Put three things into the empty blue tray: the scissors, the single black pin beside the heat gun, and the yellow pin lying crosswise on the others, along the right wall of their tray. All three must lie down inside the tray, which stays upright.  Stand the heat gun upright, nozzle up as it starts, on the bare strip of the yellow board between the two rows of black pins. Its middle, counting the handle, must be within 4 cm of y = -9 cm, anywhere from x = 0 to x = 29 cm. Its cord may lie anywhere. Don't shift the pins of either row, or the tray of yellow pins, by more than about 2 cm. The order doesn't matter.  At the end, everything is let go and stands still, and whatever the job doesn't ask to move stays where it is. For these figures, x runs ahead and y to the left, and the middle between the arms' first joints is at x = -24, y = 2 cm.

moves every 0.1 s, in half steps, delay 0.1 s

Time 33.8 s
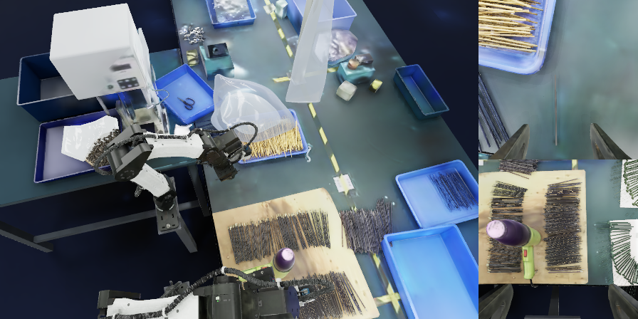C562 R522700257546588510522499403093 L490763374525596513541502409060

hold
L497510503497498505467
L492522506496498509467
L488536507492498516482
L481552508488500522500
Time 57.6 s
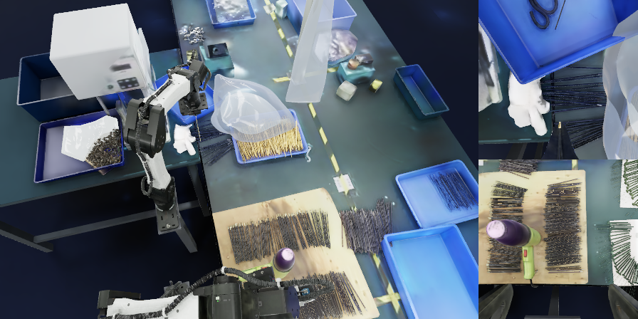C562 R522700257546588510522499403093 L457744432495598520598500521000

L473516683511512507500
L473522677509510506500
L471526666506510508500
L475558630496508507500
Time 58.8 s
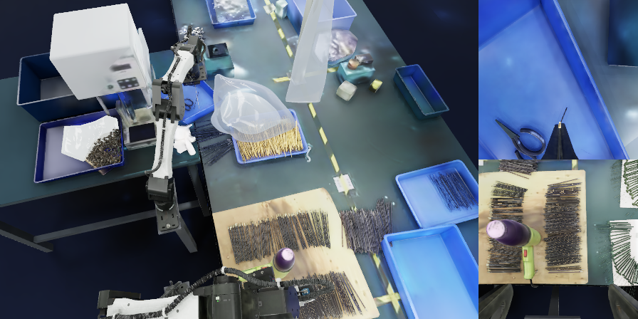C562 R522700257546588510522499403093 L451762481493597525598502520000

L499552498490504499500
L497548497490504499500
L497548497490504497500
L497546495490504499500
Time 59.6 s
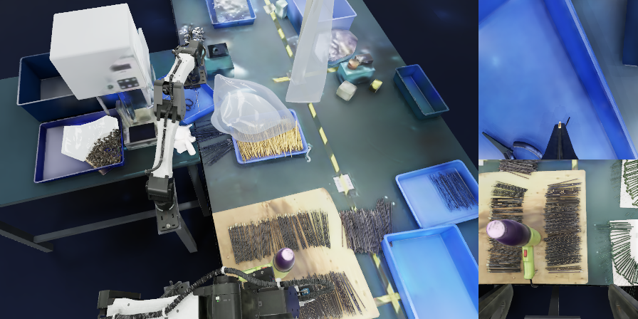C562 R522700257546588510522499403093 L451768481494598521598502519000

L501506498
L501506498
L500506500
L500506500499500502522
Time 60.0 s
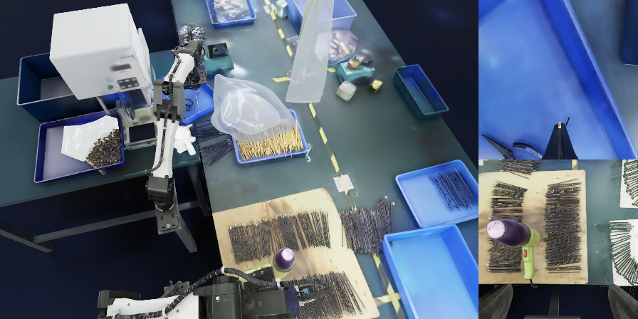C562 R522700257546588510522499403093 L451768481495598521598501518000

L499506498499500502522
L499502498499498502515
L498496499
L499496498
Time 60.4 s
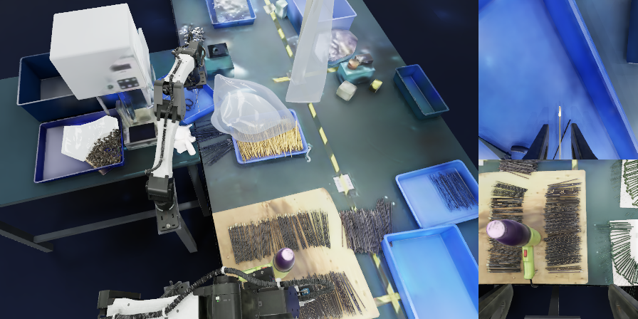C562 R522700257546588510522499403093 L451769481495598520598502518022

L501496498
L501490498
L501484496502498501500
L500462492508500502500
L499440487514500502500
L500398477524500502500
L499354473534502503500
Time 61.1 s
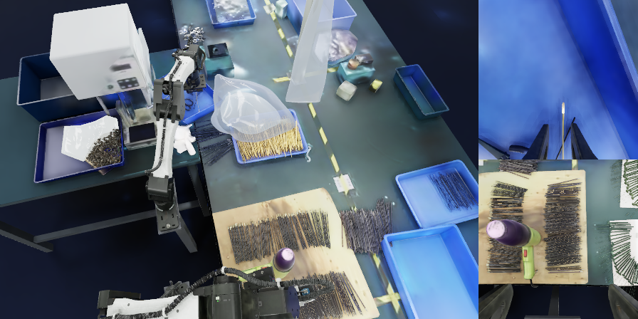C562 R522700257546588510522499403093 L450771476494598517598503518022

L502342469538504504500
L508344471543508503500
L512372470536510503500
L512402468528510503500
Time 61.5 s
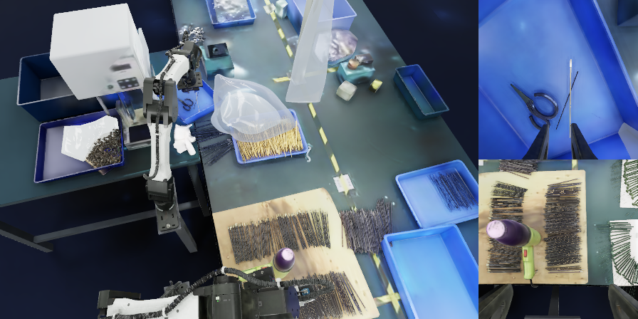C562 R522700257546588510522499403093 L449755467494597525599501517022

L511426480524508504500
L507438487522508504500
L506446500520506503500
L506446510520504503500
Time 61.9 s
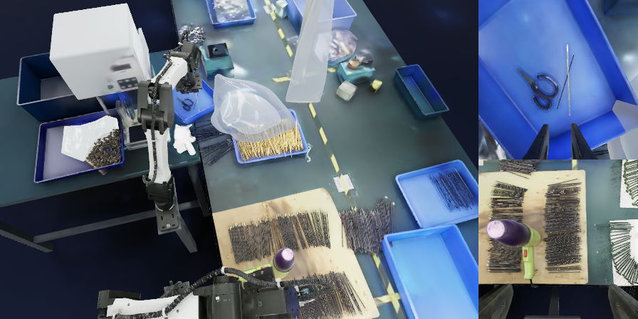C562 R522700257546588510522499403093 L450750461495596529599501514022

L507448514520504503500
L507448514520502503500
L505450512518502503500
L505450512518502503500
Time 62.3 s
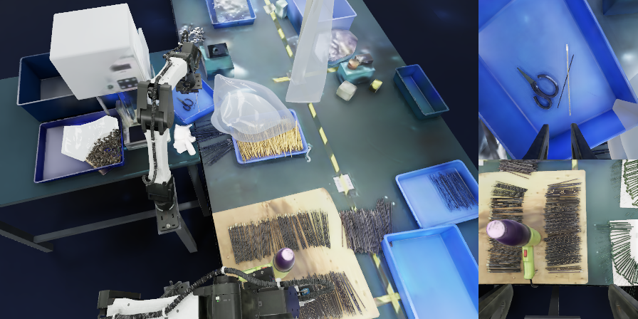C562 R522700257546588510522499403093 L450749461495595530599501513022

L505454512516502502500
L502468509512502501500
L501488504
hold
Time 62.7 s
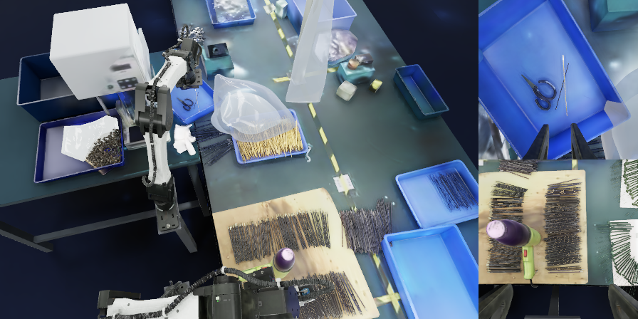C562 R522700257546588510522499403093 L451743462495593537599501512022

L498508499
L500506500
L500506500
L500506500
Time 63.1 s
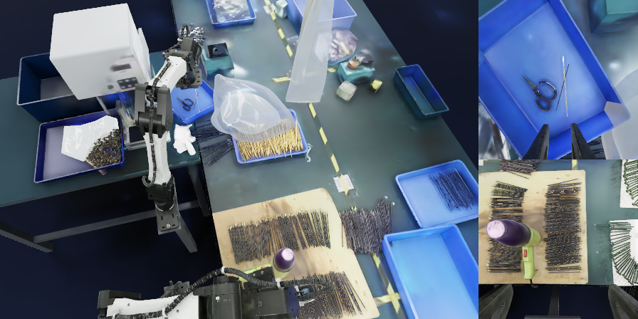C562 R522700257546588510522499403093 L451743462494593538599501512022

L500506500
L500506500
L500506500
L500506500
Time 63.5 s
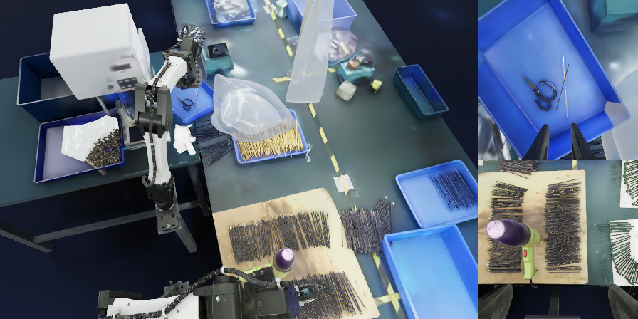C562 R522700257546588510522499403093 L451743462494593538599501512022

L500506500
L500506500
L500504500
L500504500
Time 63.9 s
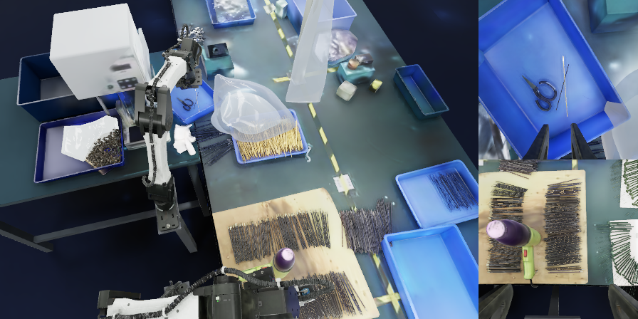C562 R522700257546588510522499403093 L451743462494593538599501512022

L500504500
L500504500
L500504500
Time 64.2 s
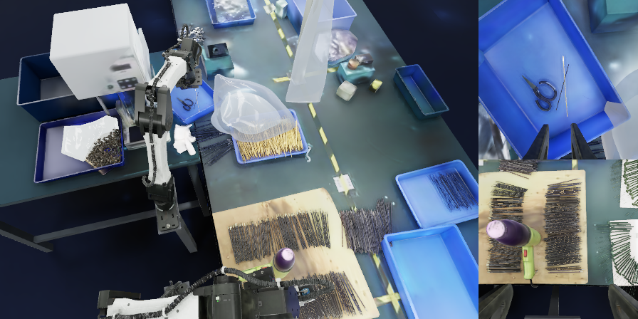C562 R522700257546588510522499403093 L451743462494593538599501512022

L500504500
L500504500
L500504500
L500504500
hold
hold
L500504500
done
